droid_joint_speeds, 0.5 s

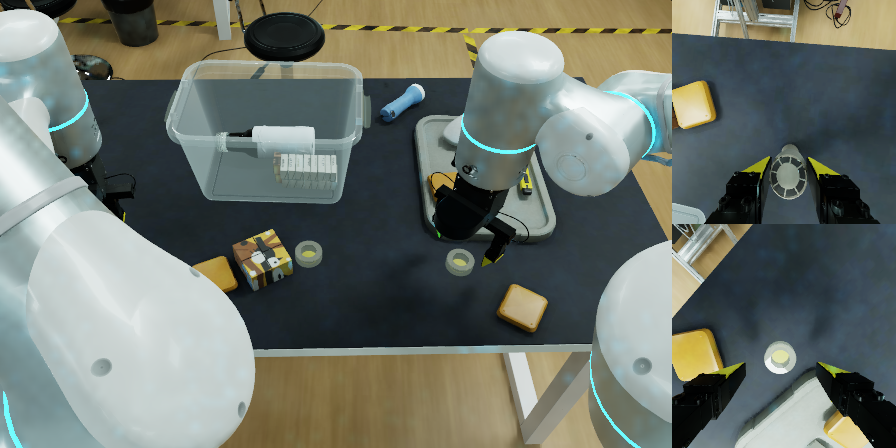R joints -108 66 -23 115 -87 33 0, 631 -195 51, 0 0 -100, 71 70 0, 81. L joints 136 61 49 112 36 70 93, 660 407 73, 0 0 -100, -11 99 0, 38. Camera 53 44 795, 65 -2 -76, -2 -100 1

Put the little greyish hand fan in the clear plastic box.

[0.00, 0.00, 0.00, 0.00, 0.00, 0.00, 0.00, 0.00, 0.07, 0.06, -0.06, 0.03, -0.01, -0.06, 0.01, 1.00]
